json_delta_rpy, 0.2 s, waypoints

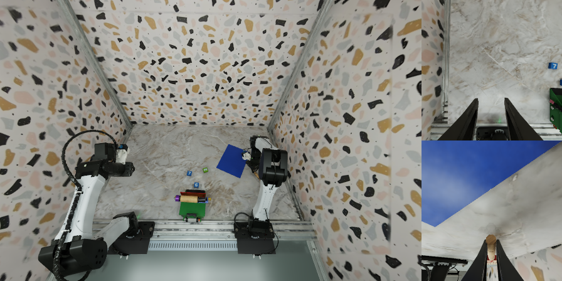R 327 -363 31, -23 -13 -96, 51 -86 -1, 14. L 233 334 198, 48 -1 -87, 1 -100 1, 43. Camera -133 -52 872, 64 -3 -76, 0 -100 4

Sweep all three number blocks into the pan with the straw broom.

{"right": {"position": {"x": 34.3, "y": 27.8, "z": 63.8}, "rotation": {"roll": -6.6, "pitch": -10.3, "yaw": 2.3}, "grip": 0.00}, "left": {"position": {"x": 0.7, "y": -0.7, "z": -0.7}, "rotation": {"roll": 0.3, "pitch": -0.3, "yaw": -0.4}, "grip": 0.47}}
